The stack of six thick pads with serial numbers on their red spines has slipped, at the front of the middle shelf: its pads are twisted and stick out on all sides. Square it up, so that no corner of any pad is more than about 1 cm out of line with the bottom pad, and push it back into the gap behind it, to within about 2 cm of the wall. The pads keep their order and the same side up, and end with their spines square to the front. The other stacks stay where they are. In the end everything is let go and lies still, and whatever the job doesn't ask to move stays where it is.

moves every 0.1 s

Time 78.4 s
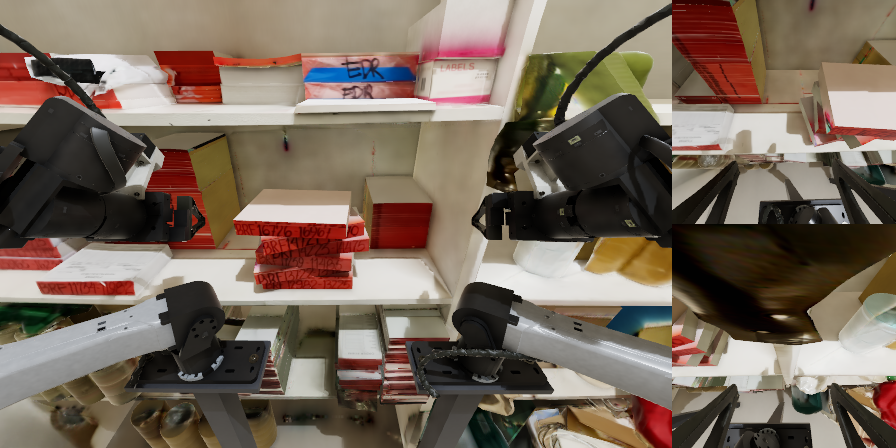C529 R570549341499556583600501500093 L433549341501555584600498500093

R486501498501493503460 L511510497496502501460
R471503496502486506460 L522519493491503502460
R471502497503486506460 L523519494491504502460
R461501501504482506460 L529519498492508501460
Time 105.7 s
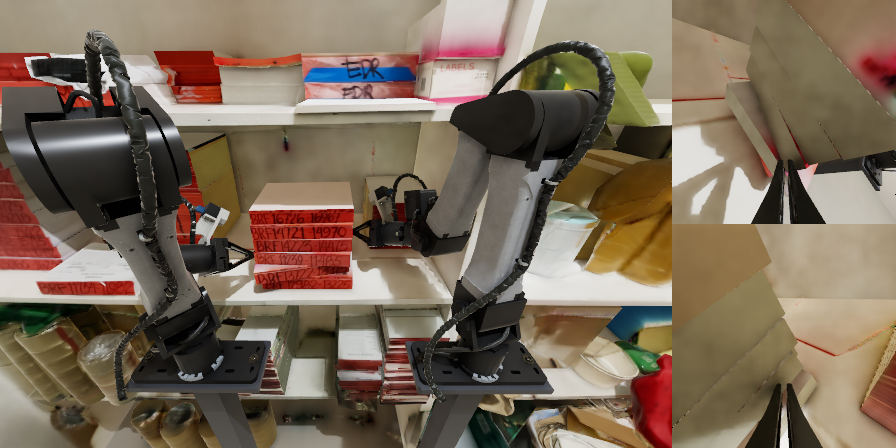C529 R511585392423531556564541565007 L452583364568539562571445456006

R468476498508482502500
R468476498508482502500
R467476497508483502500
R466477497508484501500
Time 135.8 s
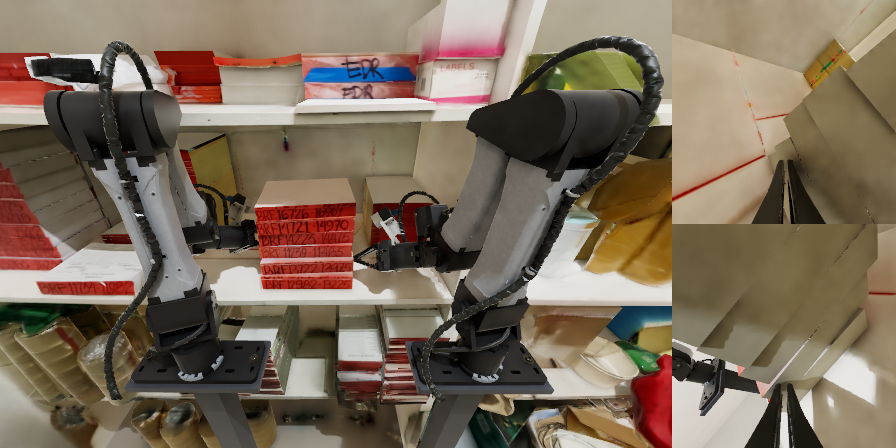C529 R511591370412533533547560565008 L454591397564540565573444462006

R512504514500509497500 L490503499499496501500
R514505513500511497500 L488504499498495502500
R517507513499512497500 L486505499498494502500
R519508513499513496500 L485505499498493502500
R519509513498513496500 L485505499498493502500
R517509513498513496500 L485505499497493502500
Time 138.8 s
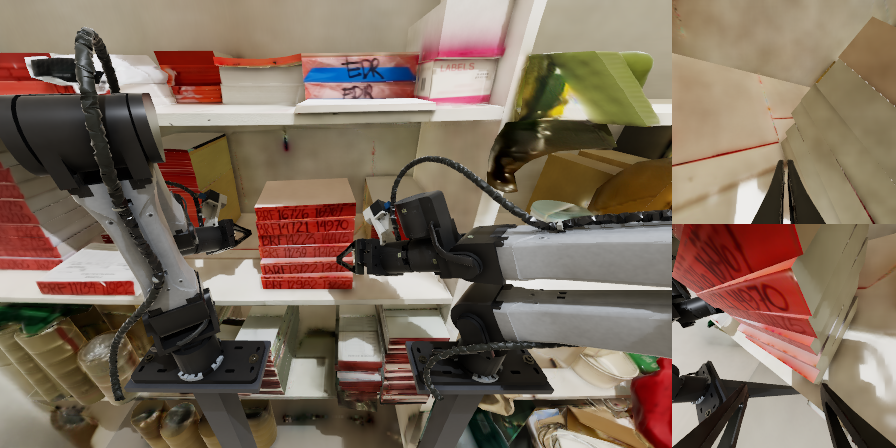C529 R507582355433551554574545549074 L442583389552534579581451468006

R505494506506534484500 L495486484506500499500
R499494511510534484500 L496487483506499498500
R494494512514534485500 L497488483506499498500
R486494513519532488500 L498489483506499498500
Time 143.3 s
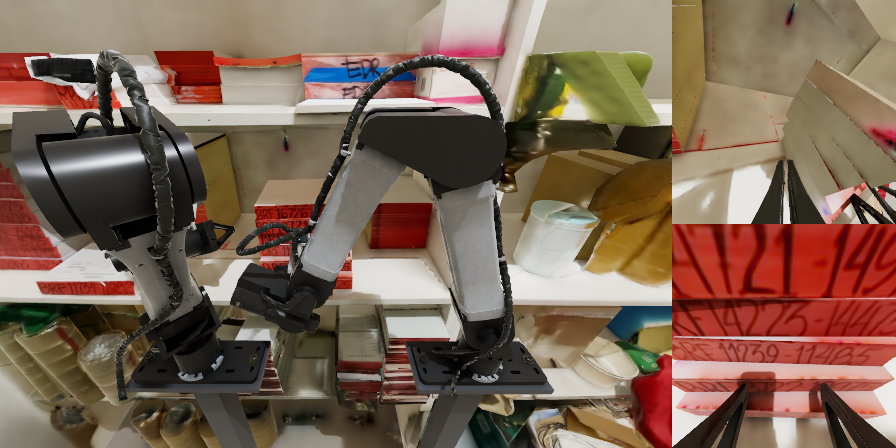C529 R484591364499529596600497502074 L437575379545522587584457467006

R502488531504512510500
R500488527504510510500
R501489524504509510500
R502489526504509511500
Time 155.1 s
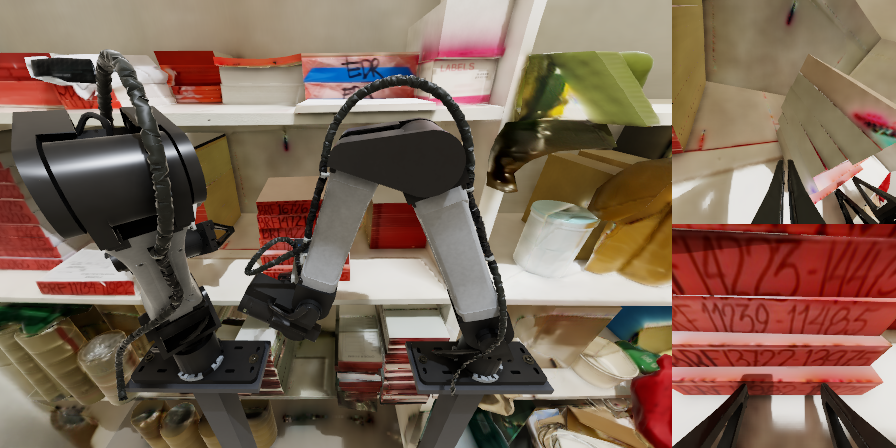C529 R485598367501527596600496500074 L437575379545522587584457467006

R498486548503510515500
R501485552503512515500
R499484552503511515500
R500486546503510514500
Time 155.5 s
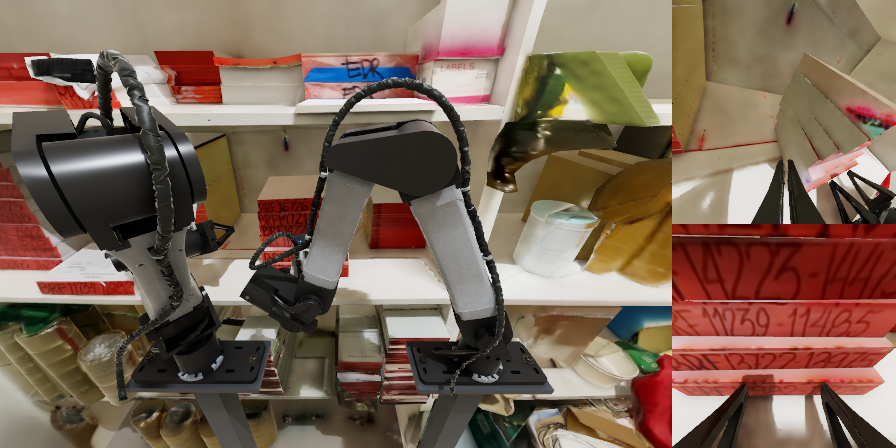C529 R484598371502527596600498499074 L437575379545522587584457467006

R501487546502510513500
R504487555502512514500
R500488555502509514500
R500488552502509514500
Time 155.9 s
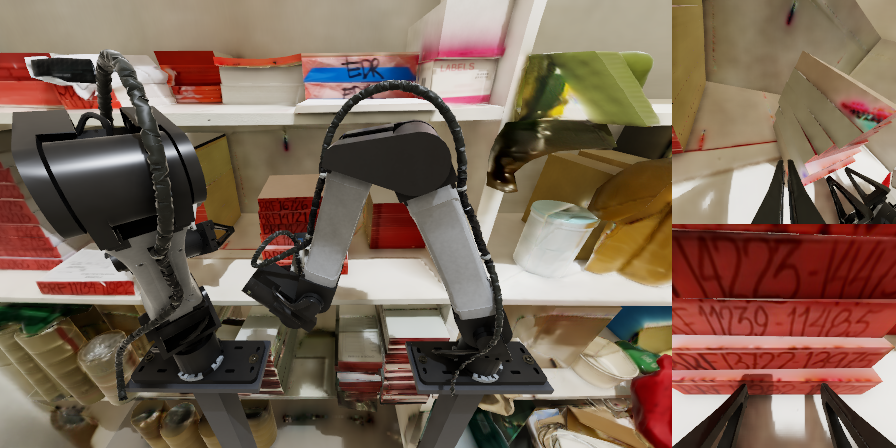C529 R484598373502527596600496498074 L437575379545522587584457467006

R503487556502510515500
R499486551502509515500
R502485548501510516500
R499485546502508516500
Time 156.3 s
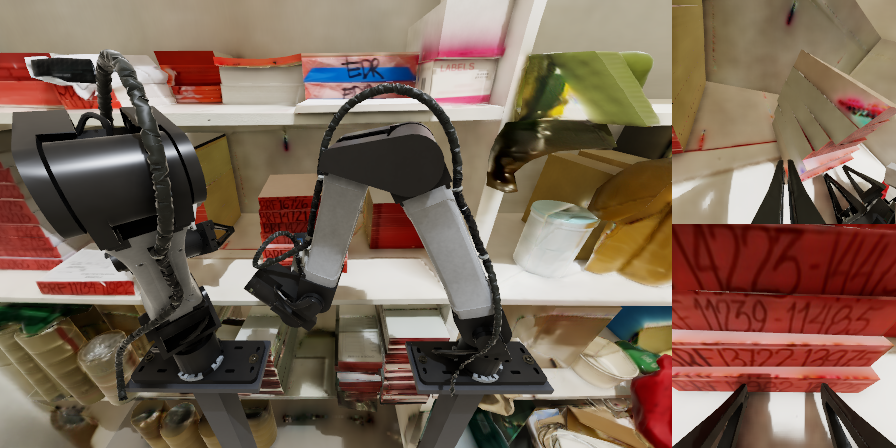C529 R484599374503527596600494499074 L437575379545522587584457467006

R500500500500500500500
R500500500
R501501494
R502501496
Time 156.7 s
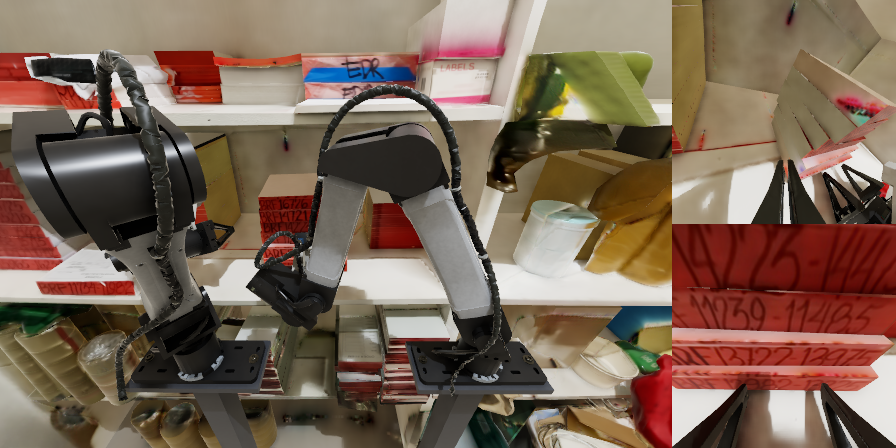C529 R485600374503527596600494499074 L437575379545522587584457467006

hold
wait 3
R501499501
R500499504
R502495507500503503500
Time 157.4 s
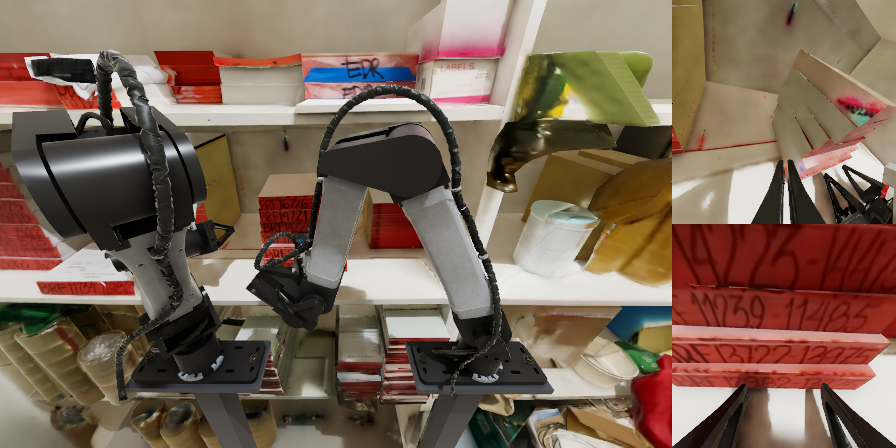C529 R485600374503527596600493499074 L437575379545522587584457467006

R503492511501505505500
R504488514502507507500
R504484517503508509500
R503480520504508511500
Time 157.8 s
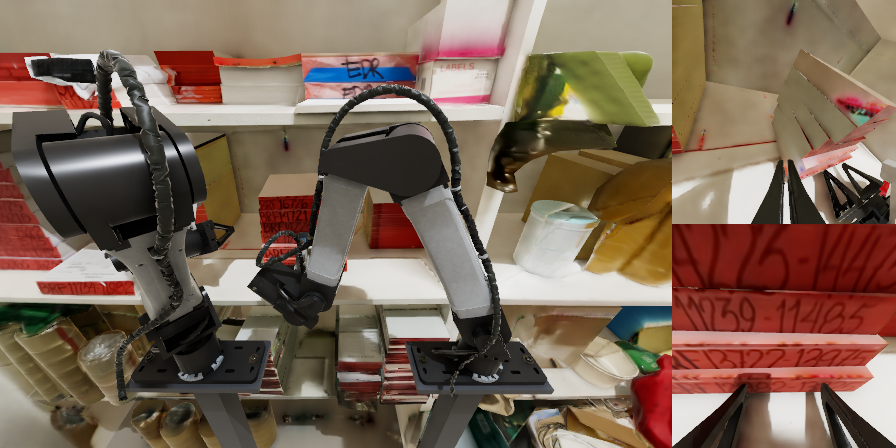C529 R486600375505527596600494496074 L437575379545522587584457467006

R503477527505510513500
R502476532504509515500
R500476536504509516500
R499476539503508517500
R497475541503508518500
R498473547503509520500
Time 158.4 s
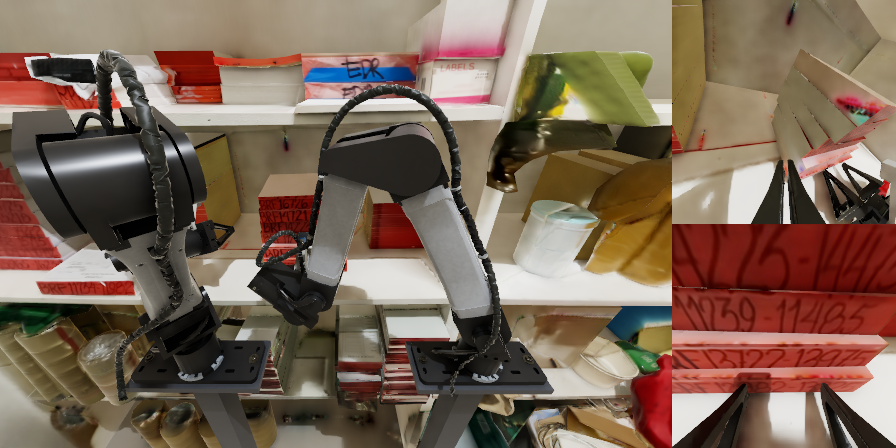C529 R486600376505527596600494496074 L437575379545522587584457467006

R496474549503508519500
R496474550504508519500
R496474555504508519500
R498473558504510520500
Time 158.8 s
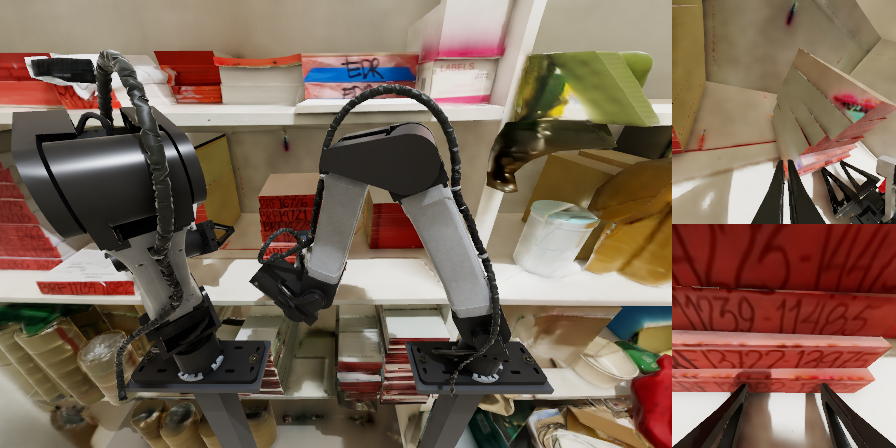C529 R486600377505528596600494497074 L437575379545522587584457467006

R495473558505508520500
R500500500500500500500
R500500500500500500500
R504500498
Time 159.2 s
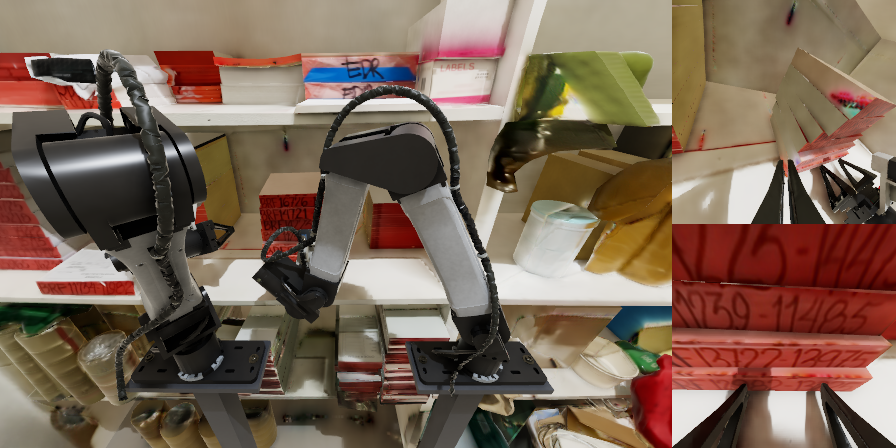C529 R487601378505529596600493497074 L437575379545522587584457467006

R502498498
R501499498
R500498499
R499498499
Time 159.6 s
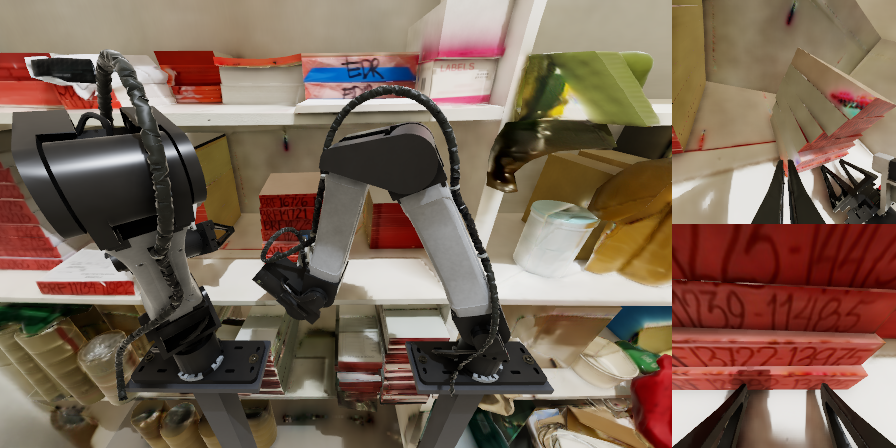C529 R487601378506529596600493496074 L437575379545522587584457467006

R499498500
R498498500
R488496494498499504500
R477494491497498508500
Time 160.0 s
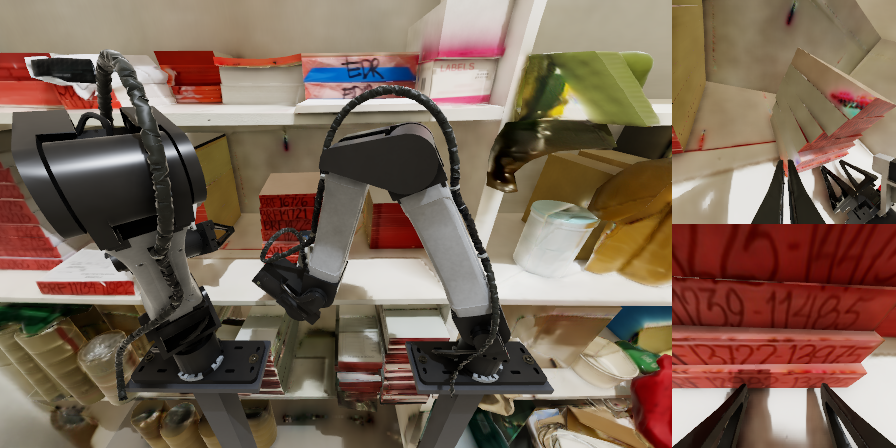C529 R487601378506529595600493496074 L437575379545522587584457467006

R478493495497498507500
R486494501498499506500
R497494508499502505500
R500491514500504506500
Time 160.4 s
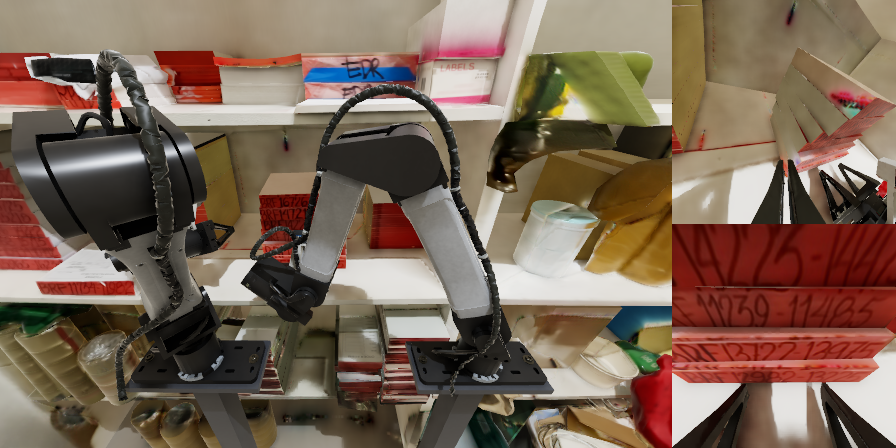C529 R483600376504530595600497496074 L437575379545522587584457467006

R501487516502505507500
R502483519503507508500
R503481521505508509500
R502478523506508510500
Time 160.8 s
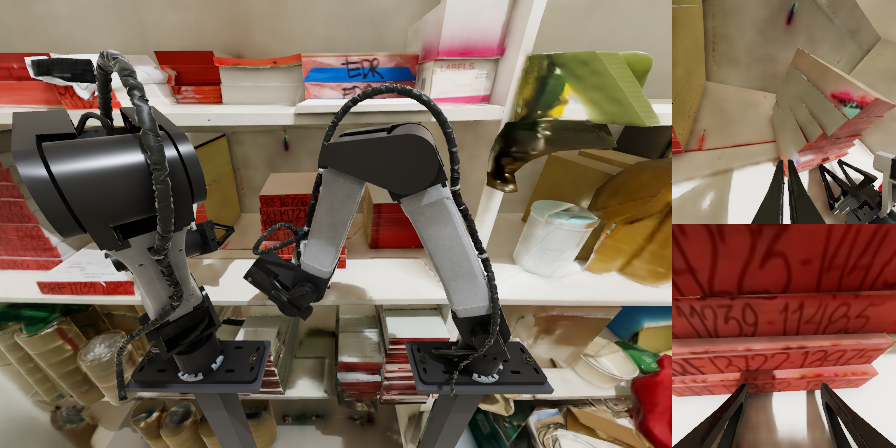C529 R484599378507530595600499493074 L437575379545522587584457467006

R502478526506508510500
R501479528506508511500
R501479530506508511500
R500478532506507512500
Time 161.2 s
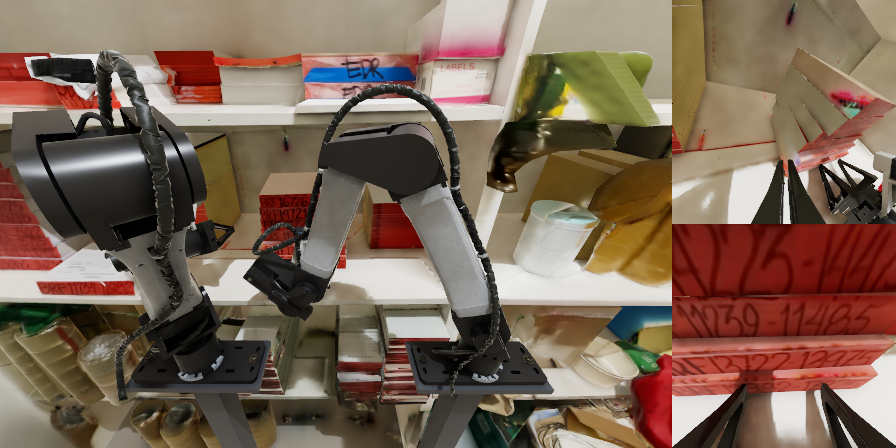C529 R484599378507529595600497494074 L437575379545522587584457467006

R499478533506507513500
R499478534506507514500
R498478536506508516500
R497477537506508517500
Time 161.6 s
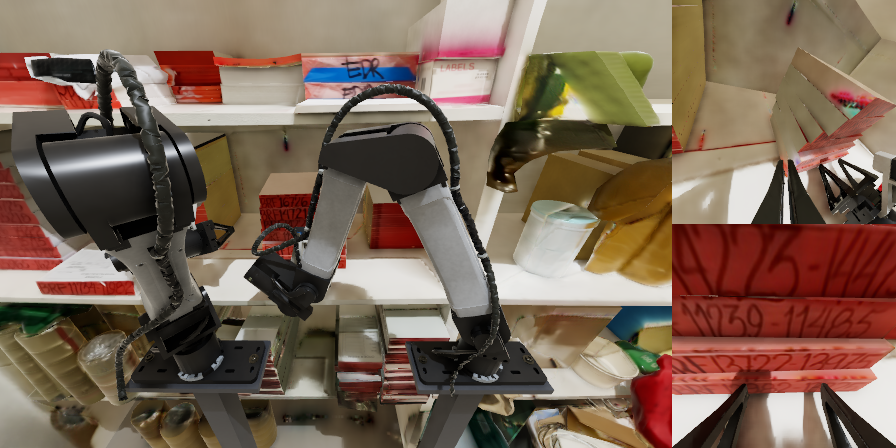C529 R484599379507529596600494495074 L437575379545522587584457467006

R496477538506507518500
R496477540506507519500
R496476541506508519500
R499475548506510521500
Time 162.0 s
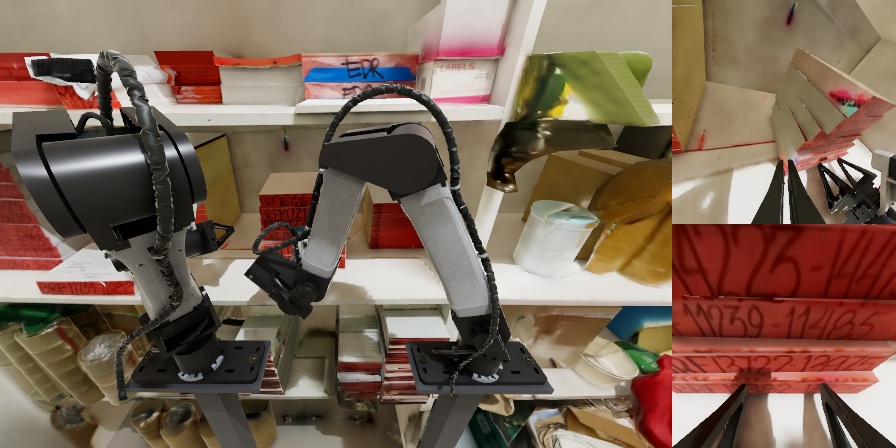C529 R484599379506529595600494496074 L437575379545522587584457467006

R497476548506508519500
R496476547506508520500
R497476546506508519500
R497476544506507518500
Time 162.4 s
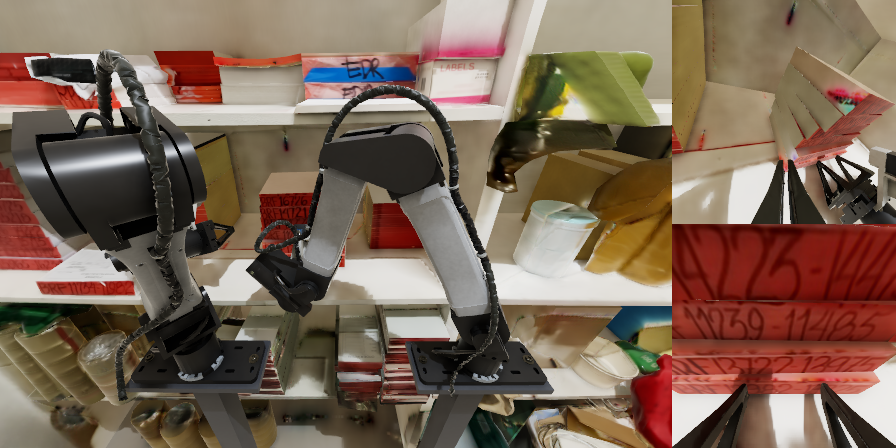C529 R483599381505529596600496496074 L437575379545522587584457467006

R498476549506508518500
R498475547506507518500
R498475545506507517500
R502474555506509518500
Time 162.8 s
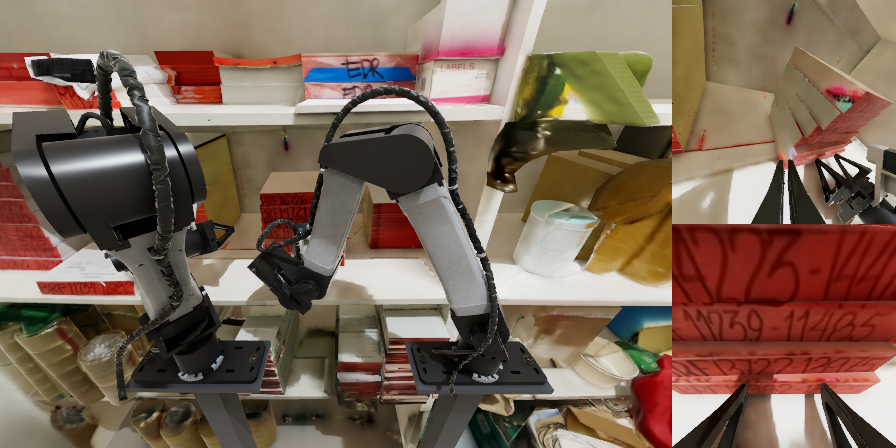C529 R483599382505529596600497496074 L437575379545522587584457467006

R499476554506507517500
R501473564507509519500
R499472563507508519500
R502472565507509517500
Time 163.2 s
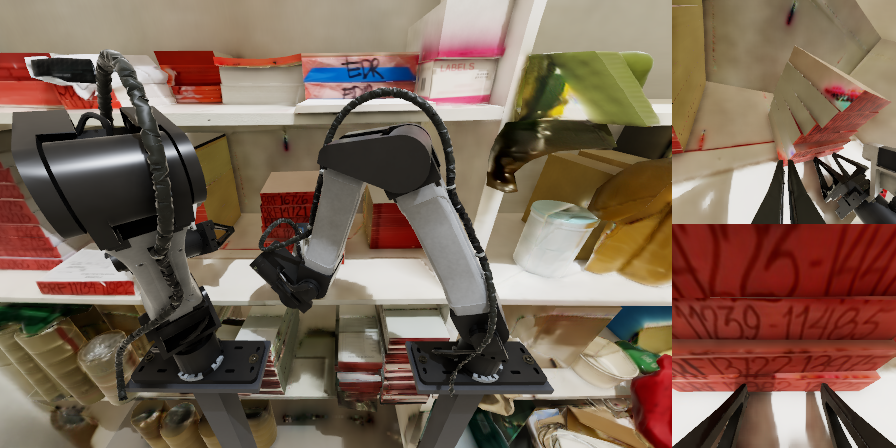C529 R483599384505530595600498496074 L437575379545522587584457467006

R499472564508508517500
R500474555507507516500
R500473558507507516500
R500473554507507516500
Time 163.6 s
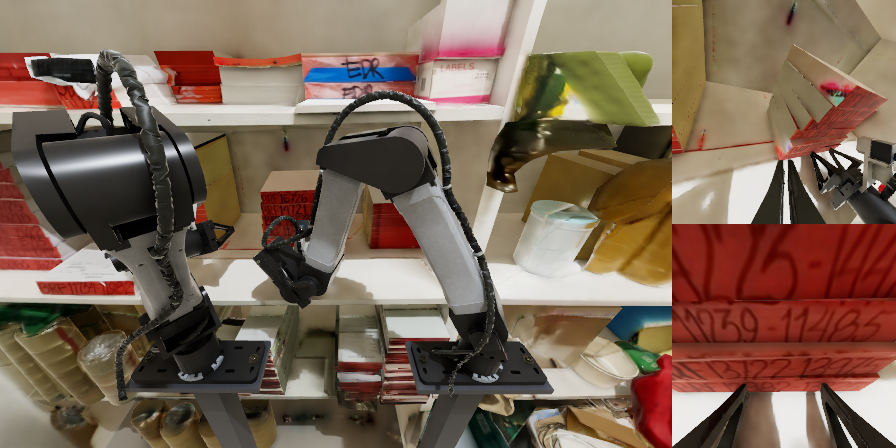C529 R483599387505529595600498495074 L437575379545522587584457467006

R504471564507509517500
R501473562507507516500
R502474558507506515500
R507474564507508515500
